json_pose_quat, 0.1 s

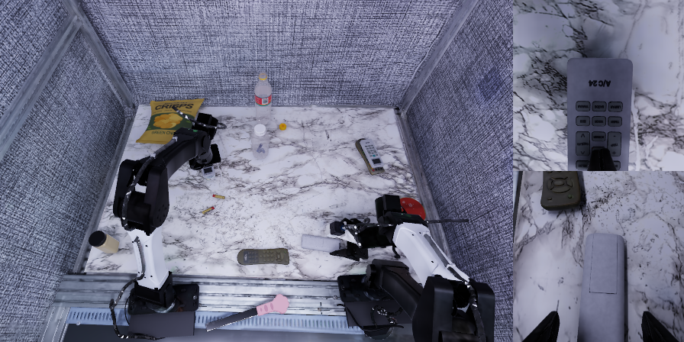R 129 -208 52, 13 70 -71, 99 -17 1, 64. L 441 193 54, 30 7 -95, 22 -98 0, 0. Camera -100 20 882, 51 0 -86, -5 -100 -3
{"right": {"position": [0.129, -0.208, 0.052], "rotation": [0.242, -0.704, -0.598, -0.296], "gripper": 0.064}, "left": {"position": [0.441, 0.193, 0.054], "rotation": [0.017, -0.982, -0.107, -0.157], "gripper": 0.000}}

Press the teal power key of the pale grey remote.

{"right": {"position": [0.128, -0.208, 0.052]}, "left": {"position": [0.420, 0.198, 0.033], "rotation": [0.026, -0.987, -0.105, -0.122]}}
